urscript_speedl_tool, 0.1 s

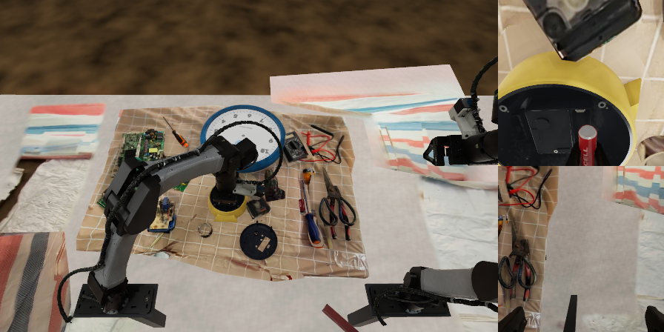R 481 564 418, 0 88 47, 100 -2 3, 93. L -63 820 428, -2 100 -2, -8 -2 -100, 11. Camera 876, 0 83 56, 100 -1 0

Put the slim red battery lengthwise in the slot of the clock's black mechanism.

speedl(in_tool([0.000, 0.000, 0.000, 0.00, 0.00, 0.00]), a=5) # right
rq_move(0) # right
speedl(in_tool([0.000, 0.000, 0.000, 0.00, 0.00, 0.00]), a=5) # left
rq_move(255) # left
